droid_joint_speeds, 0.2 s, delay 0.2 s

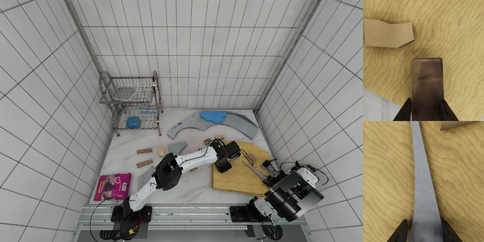R joints -60 79 42 -55 -23 -93, 156 -435 42, 32 22 -92, 56 -83 -1, 39. L joints -65 136 124 -59 2 1, 225 -187 67, 9 -29 -95, -92 -40 3, 36. Camera -115 49 892, 64 0 -77, 0 -100 0

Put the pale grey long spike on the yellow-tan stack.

[0.00, 0.00, 0.00, 0.01, 0.01, -0.02, 1.00, 0.00, -0.02, -0.06, 0.04, 0.00, -0.01, 1.00]
